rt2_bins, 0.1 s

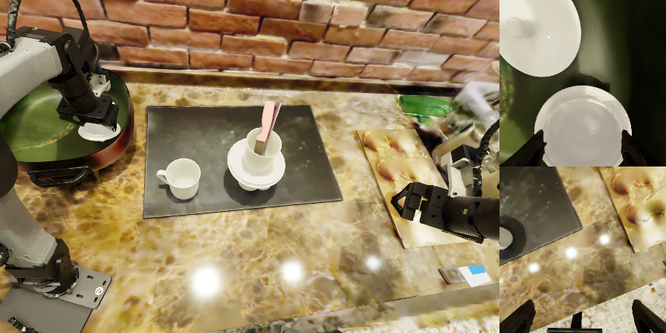R 281 -348 306, 47 2 -88, 1 -100 -2, 93. L 346 388 127, 10 1 -100, 19 -98 1, 73. Camera 2 -4 710, 53 -2 -85, 25 -95 18

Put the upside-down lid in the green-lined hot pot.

0 128 128 128 128 128 128 0 128 128 126 128 128 129 169
